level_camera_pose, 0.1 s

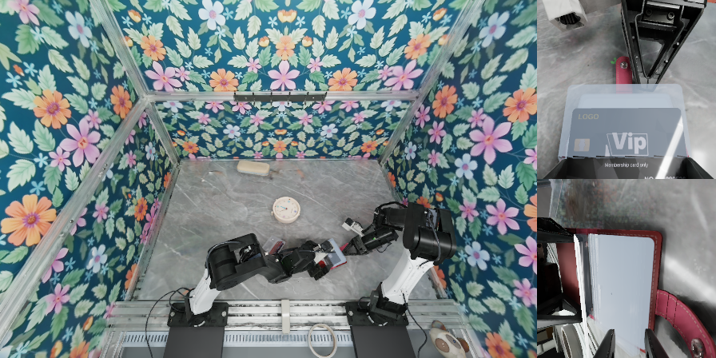R 310 878 317, -77 62 -18, 57 78 27, 24. L 216 872 299, 80 48 36, 41 0 -91, 84. Camera 911, 0 78 62, 100 0 0
R577719329423562482557578527024 L554718325580548536541500409084

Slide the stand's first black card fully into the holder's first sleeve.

R577717329422560481555580524024 L553722325579550535541501409064
